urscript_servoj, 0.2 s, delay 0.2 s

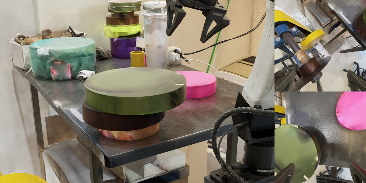R joints -13 71 79 -78 -18 -4, 254 -356 196, 38 22 -90, -5 -96 -26, 94. L joints -16 73 74 -57 20 14, 288 205 198, 40 -47 -78, -63 -76 14, 94. Camera -459 160 350, 84 -44 -32, -48 -88 -3
servoj([-0.2291, 1.2435, 1.3745, -1.3588, -0.3122, -0.0701]) # right
rq_move(0) # right
servoj([-0.2831, 1.2795, 1.2928, -0.9997, 0.3485, 0.2520]) # left
rq_move(0) # left

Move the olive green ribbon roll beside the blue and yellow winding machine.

servoj([-0.2560, 1.2024, 1.2889, -1.3160, -0.4234, -0.0257]) # right
servoj([-0.3661, 1.3539, 1.2316, -0.7990, 0.5170, 0.3695]) # left
